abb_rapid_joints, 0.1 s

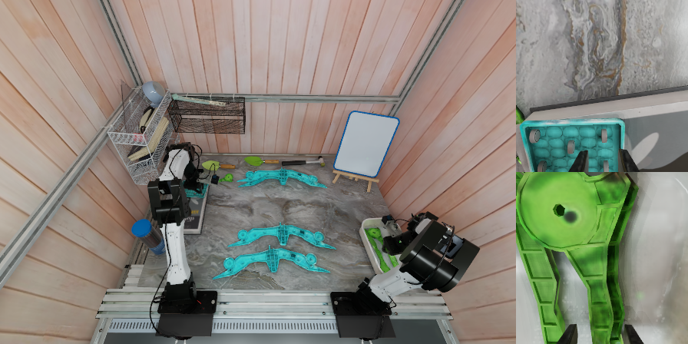R joints -47 91 47 -41 -6 -55, 193 -482 27, 13 2 -99, 15 -99 0, 31. L joints 7 133 120 -80 10 104, 440 328 88, -3 -17 -98, -99 12 1, 21. Camera -128 67 886, 65 -1 -76, 0 -100 1
T_ROB_R: MoveAbsJ [-46.5,90.9,46.8,-41.1,-6.3,-54.6], vmax, fine, tool0;
T_ROB_R: g_MoveTo 30.7;
T_ROB_L: MoveAbsJ [6.7,132.8,120.3,-80.2,9.6,104.0], vmax, fine, tool0;
T_ROB_L: g_MoveTo 21.2;

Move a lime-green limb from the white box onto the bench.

T_ROB_R: g_MoveTo 0.0;
T_ROB_L: MoveAbsJ [6.5,132.3,118.8,-78.9,9.5,103.7], vmax, fine, tool0;
T_ROB_L: g_MoveTo 21.0;
